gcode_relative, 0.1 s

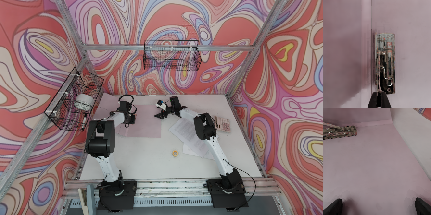R 538 91 18, 20 88 -43, 97 -22 0, 88. L 435 291 47, 46 -2 -89, -5 -100 0, 6. Camera -115 72 873, 63 -2 -78, -2 -100 1

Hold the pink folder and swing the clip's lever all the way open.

T1 G91 G1 X0.0 Y0.0 Z0.0 A0.0 B0.0 C0.0 S88.0
T2 G91 G1 X1.0 Y-0.1 Z1.9 A0.1 B1.3 C0.0 S0.0
